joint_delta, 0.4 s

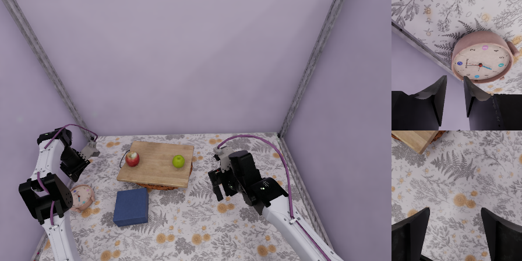R joints 24 70 66 -39 -4 -3, 300 -162 224, 64 35 -68, 48 -88 0, 76. L joints 21 139 136 -84 1 61, 422 495 100, 5 -1 -100, -65 -76 -3, 25. Camera -75 -62 885, 71 0 -71, -2 -100 -1

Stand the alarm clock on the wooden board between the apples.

R500498500500500500500 L518524519471486536499
